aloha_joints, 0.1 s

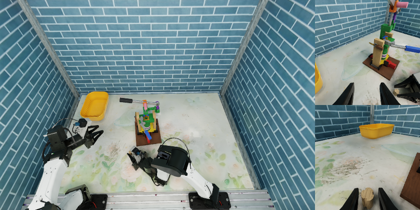R joints 65 133 39 85 17 2, 247 104 28, 66 73 -15, 74 -67 1, 31. L joints 18 55 34 -11 59 26, 288 246 225, 68 -68 -27, -70 -71 1, 40. Camera -126 -45 914, 64 -1 -77, -2 -100 0
[0.308, 0.953, 0.599, -0.186, 1.023, 0.462, 0.43, 1.135, 2.325, 0.683, 1.487, 0.294, 0.031, 0.34]

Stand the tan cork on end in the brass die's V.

[0.308, 0.953, 0.599, -0.186, 1.023, 0.462, 0.45, 1.135, 2.315, 0.681, 1.480, 0.294, 0.031, 0.29]
